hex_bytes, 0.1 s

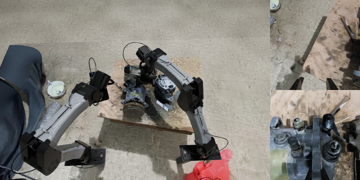R 15 757 498, -40 91 -8, 9 12 99, 12. L -193 710 393, -15 87 47, 96 1 28, 35. Camera 901, 0 86 51, 100 0 0

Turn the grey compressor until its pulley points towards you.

7D380A81C8057D5820FFF8008008008008008009CF
